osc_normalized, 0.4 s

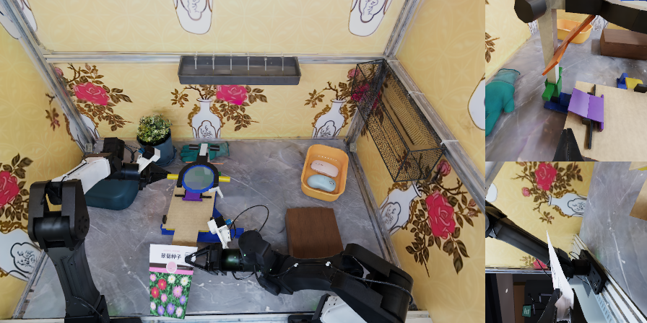R 141 58 176, 7 98 -16, 16 -17 -97, 9. L 442 172 154, 17 -92 -36, -98 -19 0, 0. Camera -133 -62 902, 64 -2 -76, -2 -100 1

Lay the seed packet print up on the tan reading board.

[0.257, -0.038, -0.095, -0.054, 0.152, -0.022, 0.93, 0.009, -0.143, -0.105, 0.014, 0.005, -0.052, 1.00]
